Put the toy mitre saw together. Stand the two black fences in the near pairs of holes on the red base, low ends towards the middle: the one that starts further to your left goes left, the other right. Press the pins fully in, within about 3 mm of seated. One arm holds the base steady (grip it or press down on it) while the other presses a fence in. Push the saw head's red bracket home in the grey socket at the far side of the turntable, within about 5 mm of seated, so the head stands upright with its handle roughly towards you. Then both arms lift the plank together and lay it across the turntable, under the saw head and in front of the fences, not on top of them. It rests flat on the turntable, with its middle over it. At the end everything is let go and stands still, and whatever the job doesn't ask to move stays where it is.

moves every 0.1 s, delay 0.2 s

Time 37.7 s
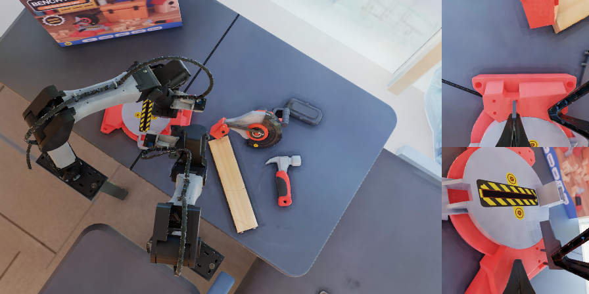C579 R460827334460560569527436572000 L464822345527596496482501402003

R500508495496501500500 L493508497
R500508495496501500500 L493507497
R501508495496501500500 L493506497
R502508495496502500500 L494507497
R501508495496501500500 L495508498
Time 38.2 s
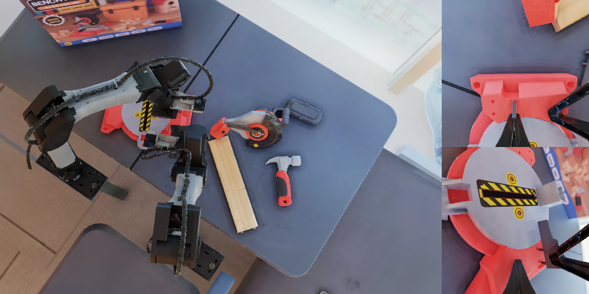C579 R460827334460560569527436572000 L464823345526596496481501402003

R501508495496501500500 L497508499
R501508495496501500500 L498509499
R501508495496501500500 L497511499
R501508495496501500500 L497513499
R501508495496501500500 L497513499
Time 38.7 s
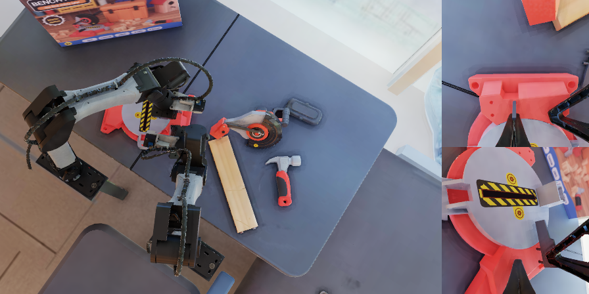C579 R460827334460560569527436572000 L464824345527596496481501402003

R501508495495501500500 L497512499
R501508495495501500500 L498508499
R501507495496501500500 L498505499
R501507496496501500500 L498505499
R501507495496501500500 L498505500
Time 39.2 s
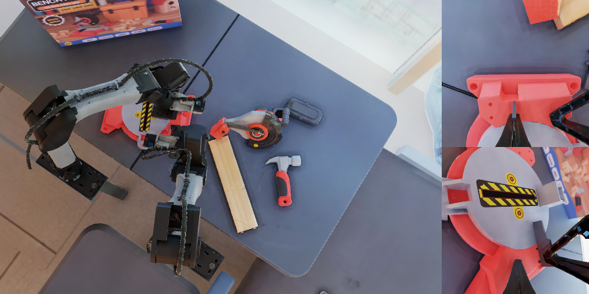C579 R460827334460560569527436572000 L464825345527596496481501402003

R501507495496501500500 L498505500
R501507496496501500500 L498505499
R501507496496501500500 L498505499
R501507495496501500500 L498505499
R501507495496501500500 L498504500
R501507495496501500500 L498503500
R501507495496501500500 L498503500
R501507495496501500500 L498503499
R501507496496501500500 L498503500
R501507495496501500500 L498503500
R501503498496501500500 L499501500499499501526
R501499500496501500500 L500499501500499501526
R501493500496501500500 L500495501500499501519
R501488499497501500500 L501486502
R505479497498503500500 L502479502
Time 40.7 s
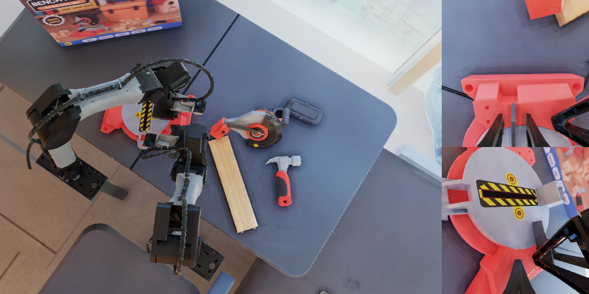C579 R460827334460561568527437573000 L463827344524597494481499402028

R508470495500504500500 L502476502
R518462492502507500500 L500472499
R527455492505509501500 L499468497
R522461496506507500500 L498471496
R522464494506507501500 L497472491501498496500
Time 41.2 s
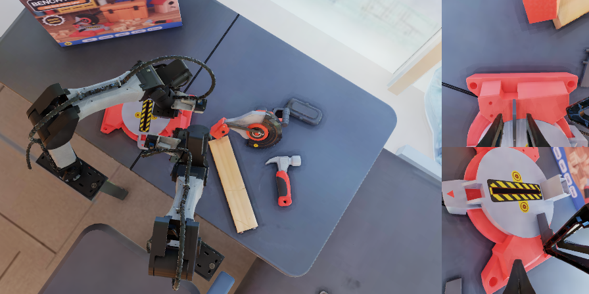C579 R465822328464567565533444576000 L463823344523597494481498402028

R523465491505507501500 L495473486501497496500
R527462489506508501500 L495475482500496496500
R529458488508509501500 L494480476500497497500
R527458487508508502500 L492487473499497498500
R528459484507508502500 L491491471499497499500
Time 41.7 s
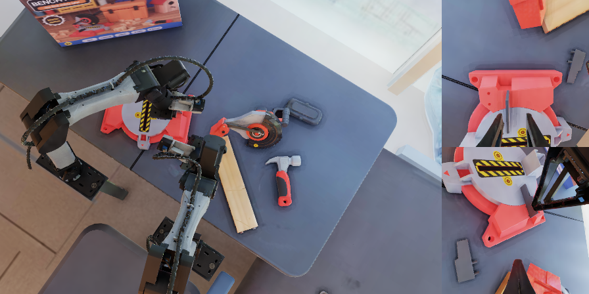C579 R477816321473568569546446571000 L463817341525597494483498401028

R519464491507504501500 L493491479499497499500
R517462491508504501500 L496492478501498500500
R519460489509505502500 L498494476502500503500
R525454486510508503500 L499496470504502505500
R518459492510505501500 L498495479504501503500
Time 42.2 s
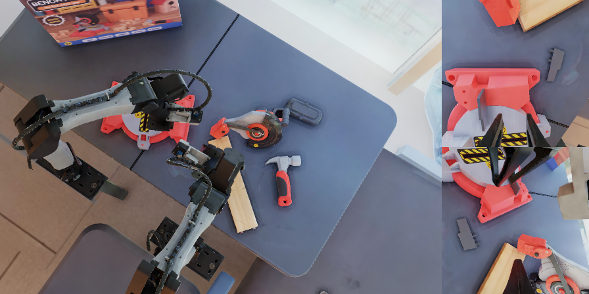C579 R487809313481567571559450563000 L461818331522597492483496402028

R512456493512505504500 L499499478505502507500
R510456493513505506500 L500503476506503509500
R511455495513506506500 L501504478507504509500
R508454498514506505500 L503506481506503508500
R503457500514504505500 L502505489506501506500
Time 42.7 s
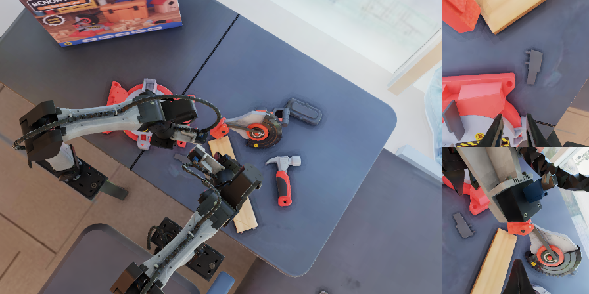C579 R497800307487562577572452550000 L462820319511599494474497404028

R502459500514504505500 L503505492506501505500
R504460501513504504500 L503504493505501504500
R502464503512502502500 L503500494504501502500
R500469504510500499500 L502500499504499501500
R499472504509499497500 L501500501503499500500
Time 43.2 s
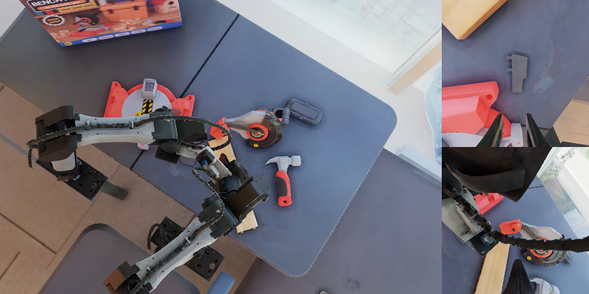C579 R498793305488556582581458540000 L463825313502600497470498405028

R499474504509499496500 L502502502503499499500
R500474504509499495500 L502503501503499498500
R501474504509499495500 L502505501502499498500
R501475504509499494500 L500505501
R501478504508499495500 L499503501
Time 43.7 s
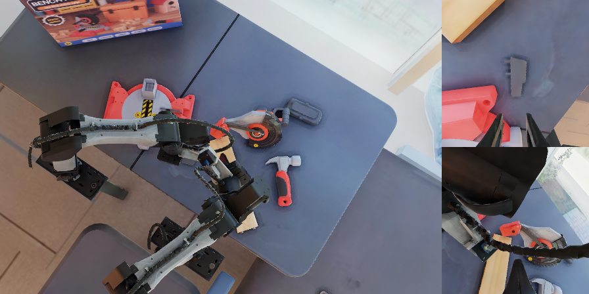C579 R498792305488554583583459539000 L464827314502600498470499405028

R501485504506499496500 L498501501
R502492503503499498500 L498500501
R503497502 L497499501
R502499501 L498498501
L500497500
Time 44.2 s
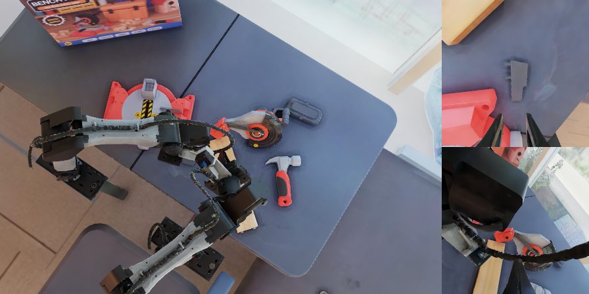C579 R498786306489549587580453537000 L464829314502600498471499404028

L500496500
R501502500 L501496500
L500496500
L501496500
L501497500
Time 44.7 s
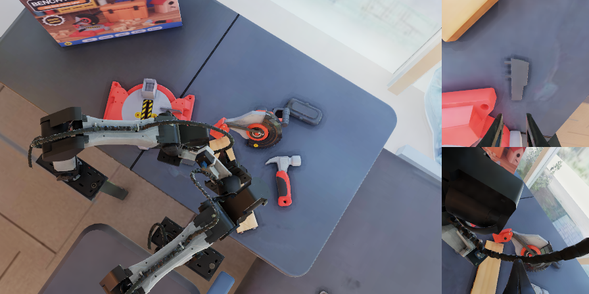C579 R498785307489548587580453536000 L463829314501600499471500404028

L501498500
hold
hold
hold
hold
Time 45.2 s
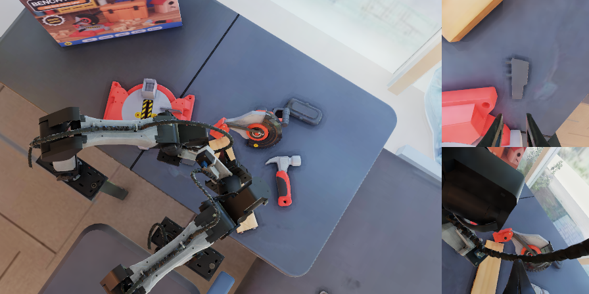C579 R498786307489549587580453537000 L463828314502600499471500404028

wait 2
L499502499
L498505498
L498507498
L497509498
L498510498
L498510498500501500500
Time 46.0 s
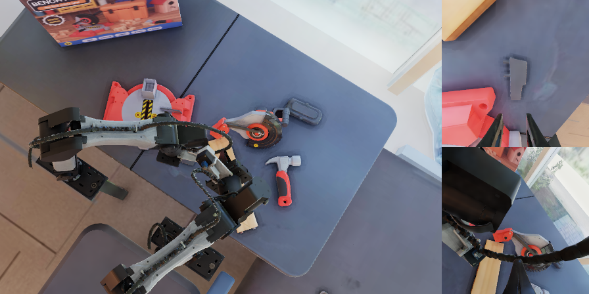C579 R498786307489549586580453537000 L463829313502600499471500404028

L499510499
L501510500
L501511500
L501513500
L499515500
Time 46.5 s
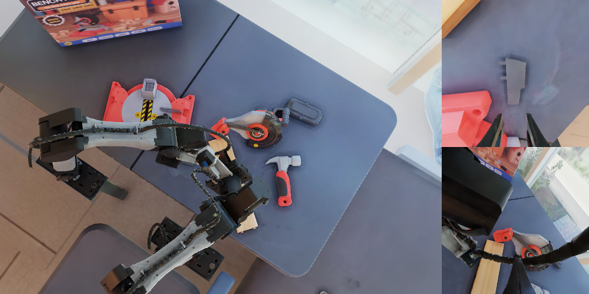C579 R498786307489549586580453537000 L462832313503600499470500404028

L499516500
L499517500
L499517500
L498518500500500503500
L497519500500500503500
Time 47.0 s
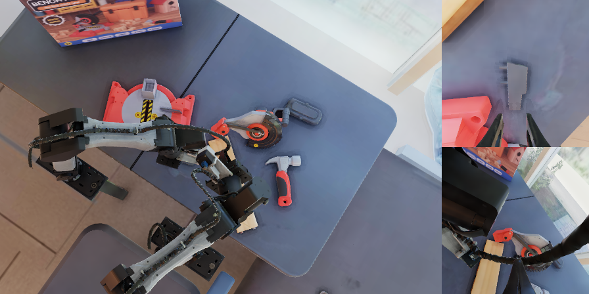C579 R498786307489549586580453537000 L463834313505600500470501404028

L497519500500500503500
L497519499500500503500
L497519499500500504500
L497518500500500504500
L497516500500500504500
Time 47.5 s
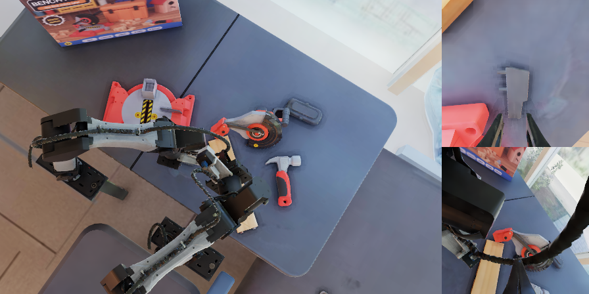C579 R498786307489549586580453537000 L463837313506600500470501405028

L496514500500500503500
L496512500500500503500
L495512500500500504500
L500500500500500500500
hold
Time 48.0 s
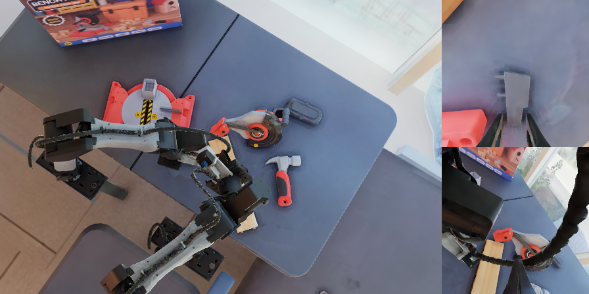C579 R498786307489549586580453537000 L463838313505600500470502405028

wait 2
R499500500500500499522 L500501500500500500481
R499500500500500500522 L500502500500500500481
R499500501501500501516 L500502500500500500489
R498501502501500503500 L500502500500500500492
R496501505502500507500 L499496500500500500492
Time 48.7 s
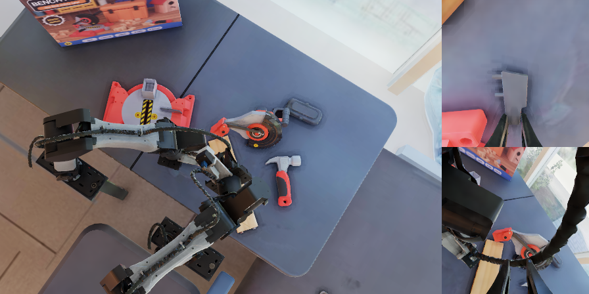C579 R498786306489549587580453537021 L463838313506600500470502405017

R494501508503500511500 L499490500500500501492
R493501511504500514500 L498480500500499500490
R490502512505498517500 L499470501
R488503513505498518500 L501464505499494492490
R487502513506498518500 L500463508498489487490
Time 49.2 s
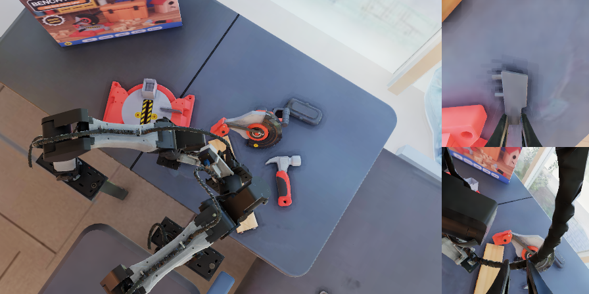C579 R498785308488546588585459533021 L462835313505600500470502405017

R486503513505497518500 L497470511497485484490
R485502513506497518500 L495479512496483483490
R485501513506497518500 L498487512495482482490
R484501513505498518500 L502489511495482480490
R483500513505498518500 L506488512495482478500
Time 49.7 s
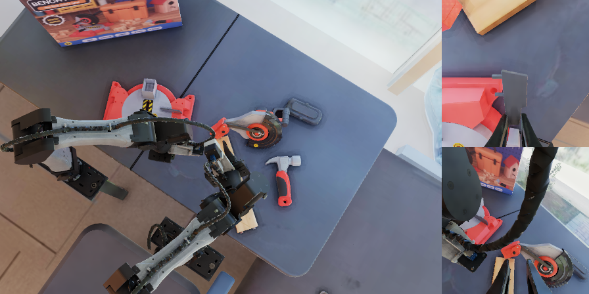C579 R495786312479538590592476532021 L460824316523597502486505401004

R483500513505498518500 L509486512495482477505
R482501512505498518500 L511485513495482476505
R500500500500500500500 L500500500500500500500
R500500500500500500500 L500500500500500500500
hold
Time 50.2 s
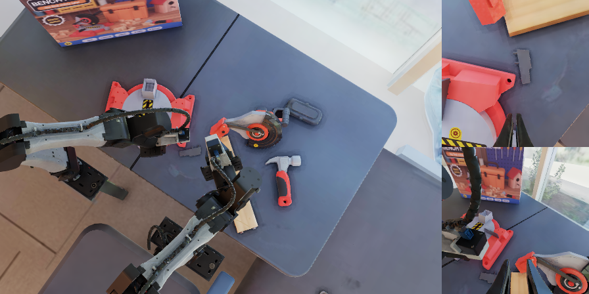C579 R490788316473532591595493531021 L458821320543590506507503400006

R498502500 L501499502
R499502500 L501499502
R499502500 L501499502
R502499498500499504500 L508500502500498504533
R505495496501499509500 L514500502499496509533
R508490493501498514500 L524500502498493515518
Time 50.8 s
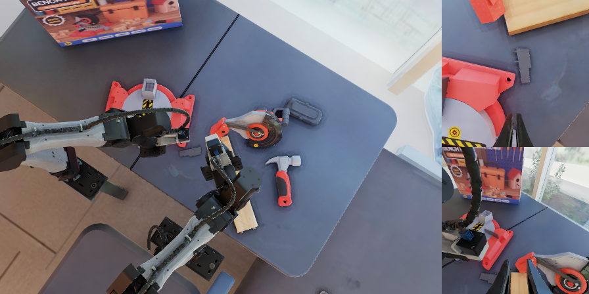C579 R490787316473532591595492531021 L458821319540591505505503400021

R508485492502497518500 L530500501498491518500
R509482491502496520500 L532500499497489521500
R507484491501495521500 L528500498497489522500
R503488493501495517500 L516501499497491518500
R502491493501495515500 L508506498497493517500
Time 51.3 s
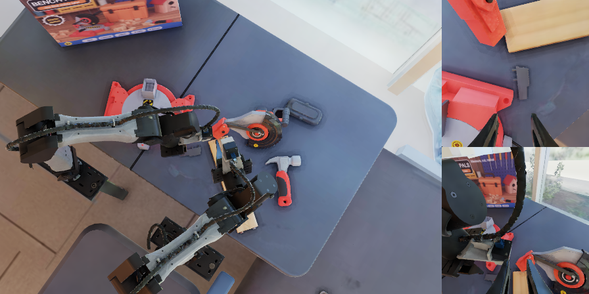C579 R498783313471527592596509528021 L473820319522597504513501401039

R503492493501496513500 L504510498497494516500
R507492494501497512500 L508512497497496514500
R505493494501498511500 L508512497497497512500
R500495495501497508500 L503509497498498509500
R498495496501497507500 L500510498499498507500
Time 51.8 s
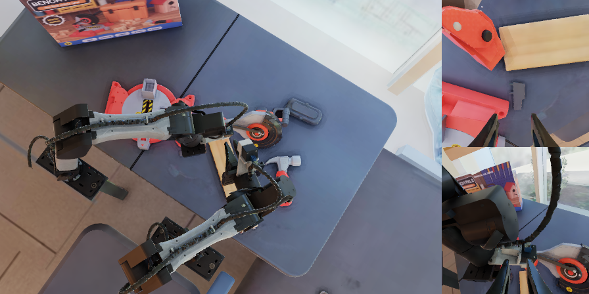C579 R502780311466524591593524528021 L479821319508600502519500402039

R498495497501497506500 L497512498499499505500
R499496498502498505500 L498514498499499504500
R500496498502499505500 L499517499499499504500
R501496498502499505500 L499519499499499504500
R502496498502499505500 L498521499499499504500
